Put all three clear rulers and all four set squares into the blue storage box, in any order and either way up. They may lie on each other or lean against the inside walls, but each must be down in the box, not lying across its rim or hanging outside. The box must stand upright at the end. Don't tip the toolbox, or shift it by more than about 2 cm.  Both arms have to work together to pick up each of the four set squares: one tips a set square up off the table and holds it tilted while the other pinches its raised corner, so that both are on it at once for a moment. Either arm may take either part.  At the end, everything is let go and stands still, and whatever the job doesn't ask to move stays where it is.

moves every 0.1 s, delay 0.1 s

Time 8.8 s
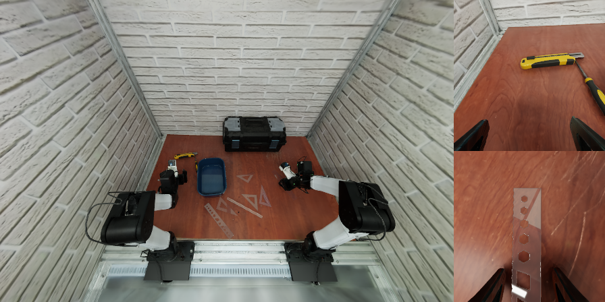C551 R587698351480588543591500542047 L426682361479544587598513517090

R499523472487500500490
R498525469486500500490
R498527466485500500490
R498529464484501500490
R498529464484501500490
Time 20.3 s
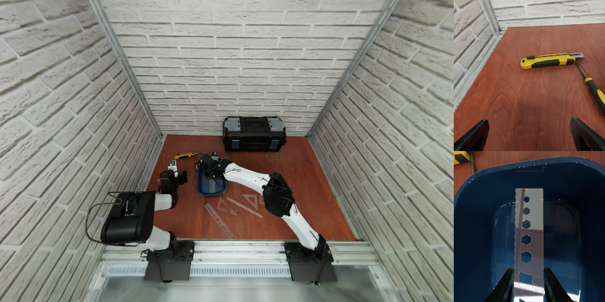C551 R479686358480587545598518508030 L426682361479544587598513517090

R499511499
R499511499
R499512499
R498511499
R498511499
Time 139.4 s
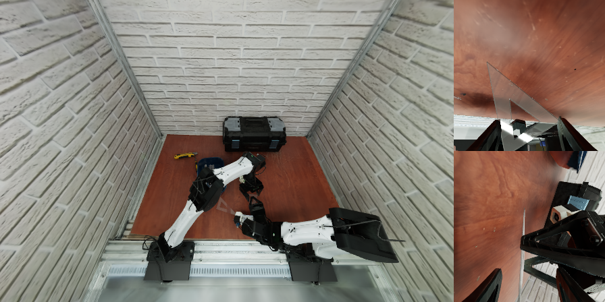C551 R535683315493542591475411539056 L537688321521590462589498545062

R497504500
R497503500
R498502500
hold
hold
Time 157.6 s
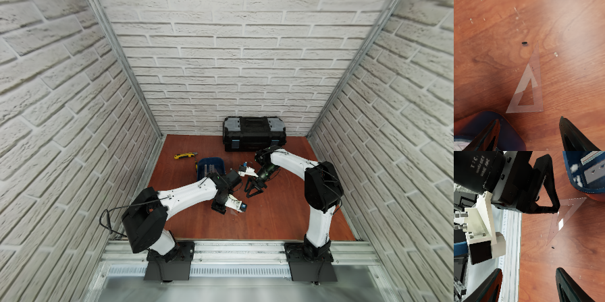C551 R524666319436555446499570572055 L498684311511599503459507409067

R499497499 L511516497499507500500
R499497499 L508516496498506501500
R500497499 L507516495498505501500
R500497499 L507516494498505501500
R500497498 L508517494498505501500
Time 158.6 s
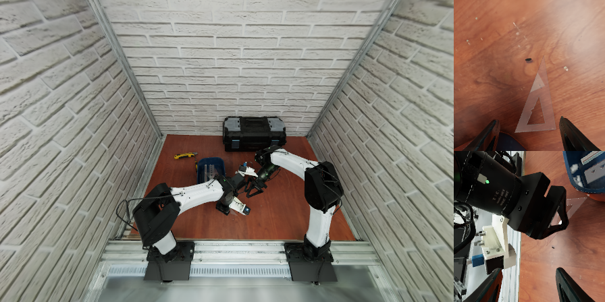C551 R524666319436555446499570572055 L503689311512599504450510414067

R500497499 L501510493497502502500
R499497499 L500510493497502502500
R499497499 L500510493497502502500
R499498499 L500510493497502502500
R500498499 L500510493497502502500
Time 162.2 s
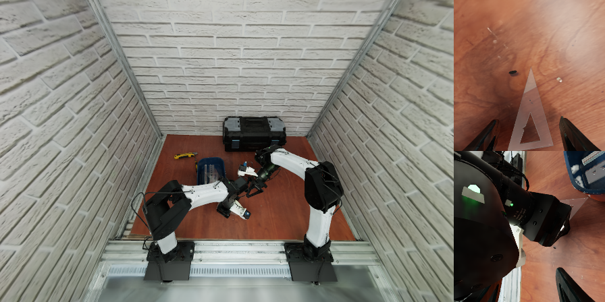C551 R524665319436554445499571571055 L503696309507600499446503416067

L497510496497500503500
L497507497497500502500
L498506497
L498506497498500501500
L497508497497500502500
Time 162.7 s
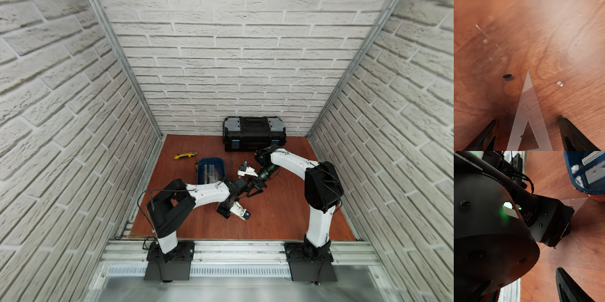C551 R524665319436554445499571571055 L503699308505600497446500416067

L496508496497500502500
L497505497498500502500
L500500500500500500500
hold
L500499500
L499498500
L499497500
L499496500
L499495500
L499495500
L498494500
L498494500
L496497498499500501500
L493500496498500503500
L491502495498500503500
L490504494497500504500
L488506493497500505500
L486508492496500506500
L484510491496500507500
L484511491496500507500
L484510490496500507495
L485510491496500507495
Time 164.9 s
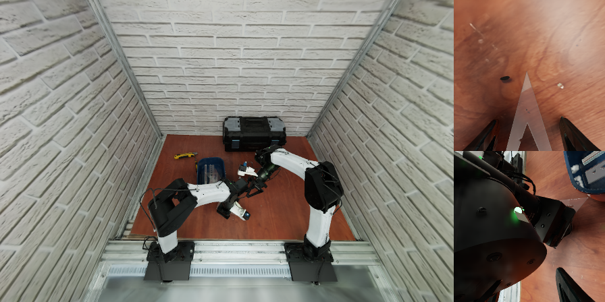C551 R524665319436554445499571571055 L503700308504600496445499416066

L484510490495500507490
L484510489495500507490
L484510489495500507490
L484510489495500507490
L484510489495499507490
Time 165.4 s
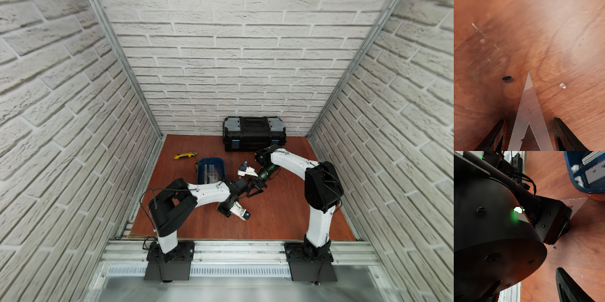C551 R524665319436554445500571571055 L503700309504600497445500416050

L484510489495499507490
L484510489495499507490
L484510489495499507490
L484510489495499507490
L484510489495499507490
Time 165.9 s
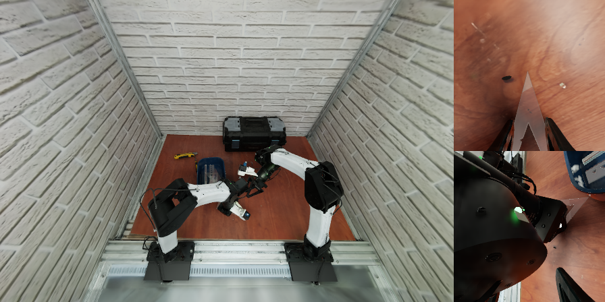C551 R524665319436554445500571571055 L503700309504600497445500417035

L484510489495500507495
L484510489495500507495
L484510489495499507495
L484510489495499507505
L484510489495499507500
L484510489495499507500
L484510489495499507500
L484510489495499507500
L484510489495499507500
L484510489495500507500
L491502494497500503500
L499494499500500500500
L500492498
L500490497500500499500
R501501498 L502484496502500499500
R502502496500501501500 L504478494504501499500
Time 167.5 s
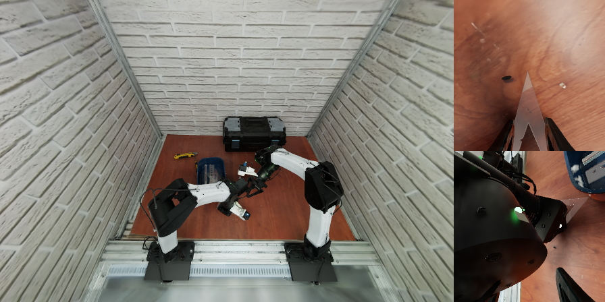C551 R524665319436554445500571571055 L503700308504600497445500417035

R504503494500502501500 L507472494508505501500
R505503491500503501500 L509469495512507503500
R503500492501503501500 L511470499515510506500
R501497496503503502500 L512471503518513507500
R498496499502503503500 L514473504520516507500
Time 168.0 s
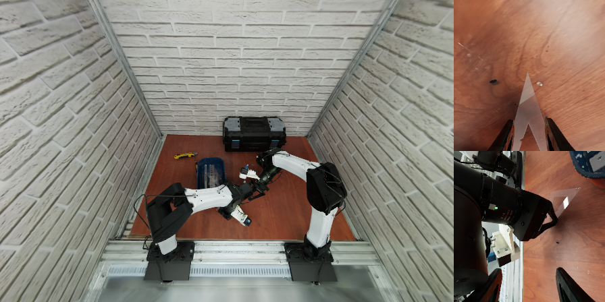C551 R526668317436555446502572570055 L504694304498600504436501423035

R499496497 L509476505521517509500
R500497496 L503480505521517510500
R501498495 L503481505522517510500
R502498495 L503483504522518509500
R502498495 L504484503522518509500
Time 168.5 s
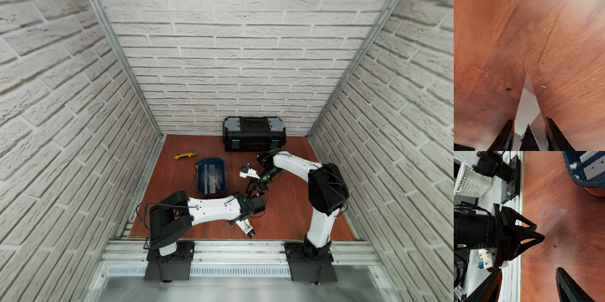C551 R525667318434554448501570571055 L509690302492596526419509443035

R502498494 L504486502523518508500
R502498494 L503488501523518507500
R502498494 L502490501524518506500
R502499494 L503489501524518504500
R502499494 L505487503522515502500
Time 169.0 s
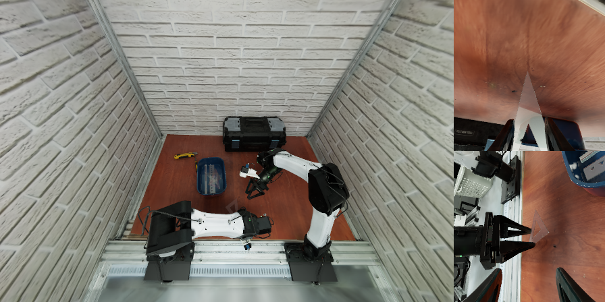C551 R525667317434554448502571571055 L511689298493587549406510469035

R502498495 L506485504520513500500
R501498497 L506483506516508498500
R501498497 L504483507512505497500
R501498496 L503484508509502497500
R501498496 L501485508507501497500
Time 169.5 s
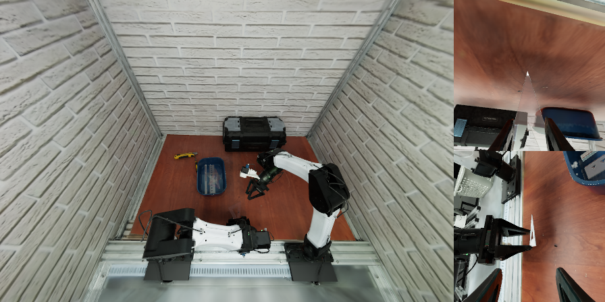C551 R526667317434554448502571571055 L512689297499578562402510485035

R499500495 L500486507506500497500
R496502492 L500487506505500497500
R490507487 L500487506505500497500
R484511483 L499488505504499497500
R486508487 L499488505504499498500
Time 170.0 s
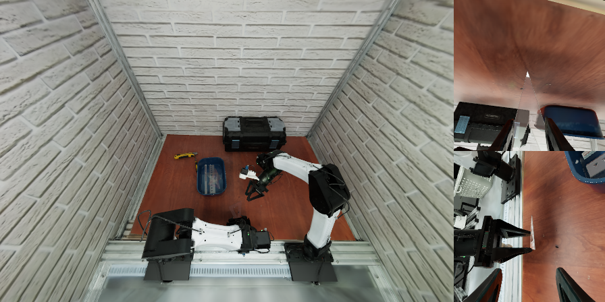C551 R524669315434554448502571570055 L513688297500577563402511486035

R486508490 L499488505504499498500
R487507493 L499488505504499498500
R487508491 L499488505504499498500
R488506492 L499488505504499498500
R490504494 L499488505504499498500
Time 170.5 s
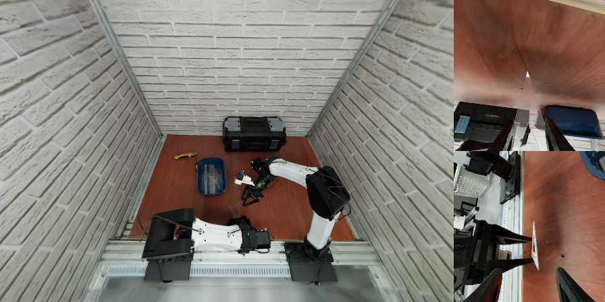C551 R519673311434554447502572570055 L513688297500577563402511486035

R492503494 L499488505504499498500
R492503493 L499489505504499498500
R492503493 L499491504503500499500
R493502494 L499496502
R494502495 L499498501
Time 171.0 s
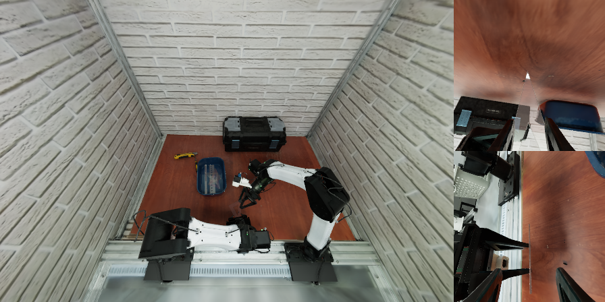C551 R517675309434554447503571570055 L513685298501575566402513487035

R495502495 L498499501
R497500495
R498499496
R499498497
R499498497
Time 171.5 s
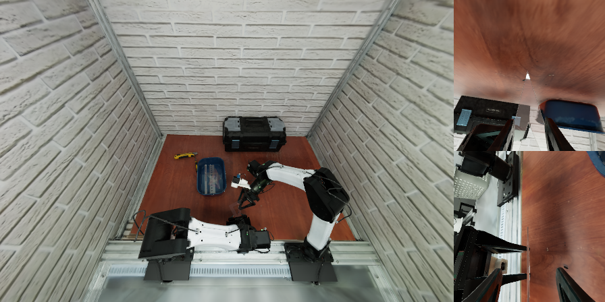C551 R515675309434554448503571570055 L513685298501575566402514487035

R499499497
R499499496
R499499496
R499498496
R499498496
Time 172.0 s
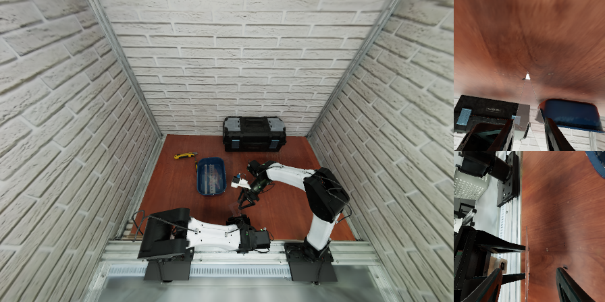C551 R515675309434554448503571570055 L512685298501575566402513487035

R499498496
R499498496
R499498496
R499499497
R500500498
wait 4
R500500500500500500495
R500500500501500500495
